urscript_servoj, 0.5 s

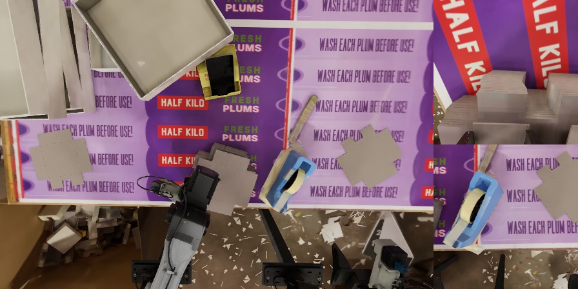R joints -12 77 98 -84 -6 -11, 273 -269 306, 48 1 -88, 1 -100 -1, 92. L joints -21 112 93 -74 -3 -97, 339 110 98, -2 6 -100, 97 -25 -4, 39. Camera 576 43 846, -14 0 -99, 2 -100 -1
servoj([-0.2042, 1.3368, 1.7166, -1.4679, -0.1047, -0.1837]) # right
rq_move(0) # right
servoj([-0.3661, 1.9509, 1.6293, -1.2883, -0.0535, -1.6870]) # left
rq_move(146) # left

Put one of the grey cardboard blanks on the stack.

servoj([-0.3517, 1.9296, 1.5940, -1.2565, -0.0371, -1.6810]) # left
rq_move(174) # left
